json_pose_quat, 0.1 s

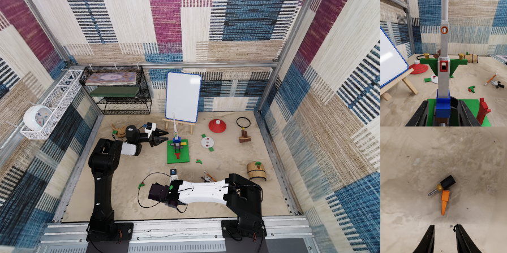R 143 6 57, 35 4 -94, 11 -99 0, 24. L 448 67 127, 4 -100 3, -100 -4 1, 37. Camera -107 -65 902, 62 -1 -78, -2 -100 -1
{"right": {"position": [0.143, 0.006, 0.057], "rotation": [0.012, -0.982, -0.056, -0.179], "gripper": 0.024}, "left": {"position": [0.448, 0.067, 0.127], "rotation": [0.499, 0.504, -0.480, 0.516], "gripper": 0.037}}

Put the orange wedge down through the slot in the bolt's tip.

{"right": {"position": [0.143, 0.007, 0.057], "gripper": 0.023}, "left": {"rotation": [0.499, 0.505, -0.480, 0.516], "gripper": 0.038}}
